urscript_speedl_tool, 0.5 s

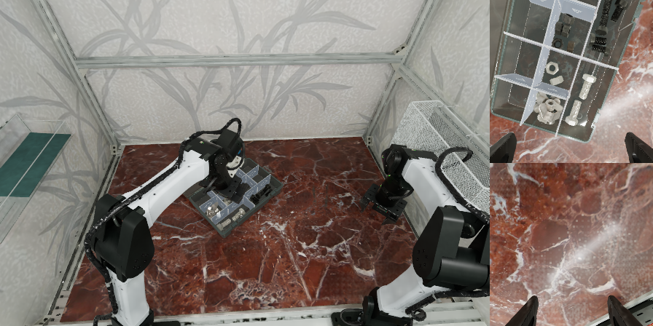R 391 693 405, -1 100 -1, 75 0 -67, 59. L -58 658 469, 13 96 26, 88 1 -48, 92. Camera 816, 0 74 67, 100 0 0

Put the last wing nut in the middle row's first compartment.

speedl(in_tool([0.000, 0.000, 0.000, 0.00, 0.00, 0.00]), a=5) # right
rq_move(90) # right
speedl(in_tool([-0.001, -0.001, 0.002, 0.00, -0.01, -0.01]), a=5) # left
rq_move(1) # left
